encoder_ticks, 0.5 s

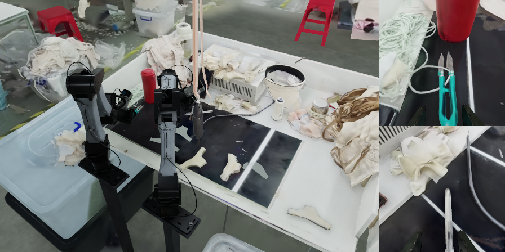R joints 38 154 138 -59 49 76, 517 67 52, 59 -50 -64, -69 -72 -7, 40. L joints 34 96 16 45 20 13, 313 311 23, 83 15 -54, 18 -98 0, 41. Camera -423 -553 944, 60 43 -68, 58 -82 0
2475,3802,3616,1372,2605,2918,40,2431,3137,2230,2556,2273,2198,41

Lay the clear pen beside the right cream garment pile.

2479,3861,3634,1357,2605,2924,39,2458,2843,2232,2364,2301,2216,42
